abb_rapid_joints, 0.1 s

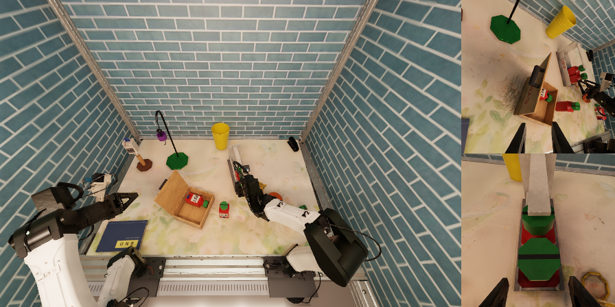R joints 35 83 35 11 20 14, 346 -135 102, 81 15 -56, 18 -98 0, 64. L joints 36 45 61 -78 49 9, 186 284 270, 70 -42 -57, -1 -81 58, 26. Camera -58 -60 801, 64 -1 -77, -1 -100 1
T_ROB_R: MoveAbsJ [35.1,82.7,34.8,11.0,20.1,13.9], vmax, fine, tool0;
T_ROB_R: g_MoveTo 64.2;
T_ROB_L: MoveAbsJ [36.5,44.8,61.1,-78.0,49.1,8.9], vmax, fine, tool0;
T_ROB_L: g_MoveTo 26.4;

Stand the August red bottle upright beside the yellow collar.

T_ROB_R: MoveAbsJ [35.6,70.6,34.2,-7.8,19.1,15.5], vmax, fine, tool0;
T_ROB_R: g_MoveTo 63.8;
T_ROB_L: g_MoveTo 26.2;
